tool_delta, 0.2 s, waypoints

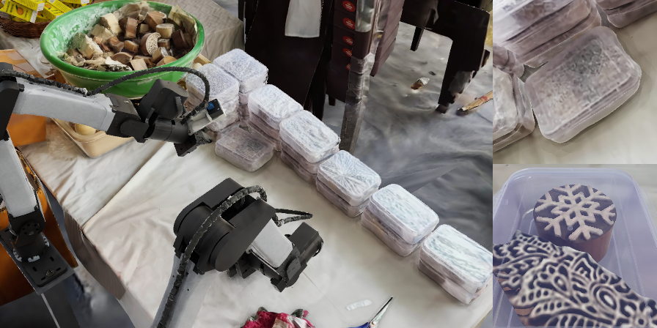R -26 904 707, -58 38 72, 78 0 63, 88. L -95 761 915, 59 60 54, 36 41 -84, 26. Camera 917, 0 68 73, 100 0 0

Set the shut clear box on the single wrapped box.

R501501498500499499490 L500500500500500500501
